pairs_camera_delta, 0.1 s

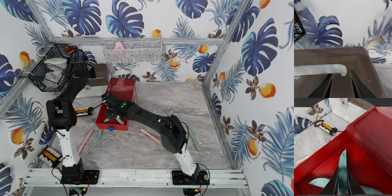R -220 83 823, -48 10 87, 71 -55 45, 18. L -407 -203 983, -4 -45 89, 100 -3 3, 41. Camera 872, 0 -63 -78

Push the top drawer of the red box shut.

R: position x=+5 y=+2 z=+0 rotation rx=-0.6 ry=+0.4 rz=-0.6 grip=-18 | L: position x=+0 y=+0 z=+0 grip=+1
